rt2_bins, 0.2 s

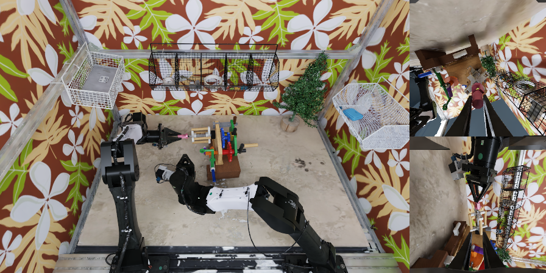R 361 159 157, 99 9 -14, 15 -3 99, 18. L 491 197 141, 17 -96 -22, 94 10 31, 16. Camera -125 85 874, 64 -1 -77, -1 -100 0

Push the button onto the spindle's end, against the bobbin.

0 128 128 128 128 128 128 205 128 128 128 128 128 128 255
